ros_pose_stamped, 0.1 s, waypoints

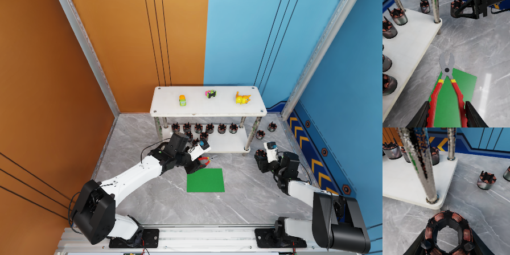R 348 -289 97, 85 26 -46, 28 -96 -1, 50. L 271 20 174, 27 -71 -65, -93 -37 1, 46. Camera -133 65 874, 66 0 -76, 0 -100 0
right_pose: {position: {x: 0.3477, y: -0.2885, z: 0.0974}, orientation: {x: -0.845, y: -0.119, z: -0.515, w: 0.078}}
right_gripper: {position: 0.0498}
left_pose: {position: {x: 0.2706, y: 0.0201, z: 0.1739}, orientation: {x: 0.754, y: -0.508, z: 0.341, w: 0.239}}
left_gripper: {position: 0.0464}

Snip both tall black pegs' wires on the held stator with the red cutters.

right_pose: {position: {x: 0.3079, y: -0.1685, z: 0.1274}, orientation: {x: -0.806, y: -0.264, z: -0.504, w: 0.166}}
right_gripper: {position: 0.0080}
left_pose: {position: {x: 0.2586, y: 0.0121, z: 0.1959}, orientation: {x: 0.693, y: -0.568, z: 0.343, w: 0.282}}
left_gripper: {position: 0.0454}
